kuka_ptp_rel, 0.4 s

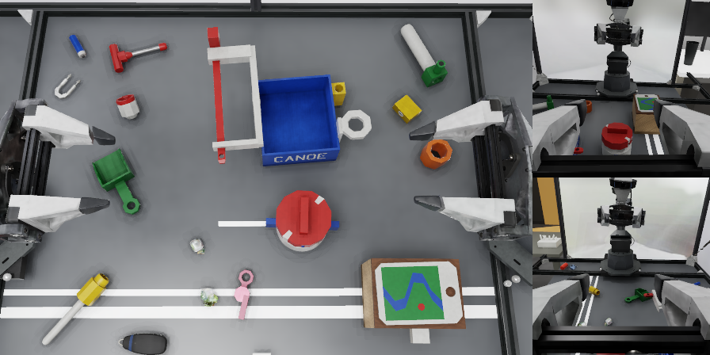R joints -1 -52 67 1 -15 -3, 1 -177 326, 0 100 5, 100 -1 2, 64. L joints 0 -52 67 0 -16 -2, -2 167 323, 0 -100 2, -100 0 4, 65. Camera -158 -16 821, 29 1 -96, 0 -100 -1

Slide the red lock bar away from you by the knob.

R: PTP_REL {A1 0.02, A2 4.60, A3 -6.42, A4 -1.21, A5 8.91, A6 1.07}
L: PTP_REL {A1 0.03, A2 4.10, A3 -6.00, A4 0.09, A5 8.67, A6 0.01}
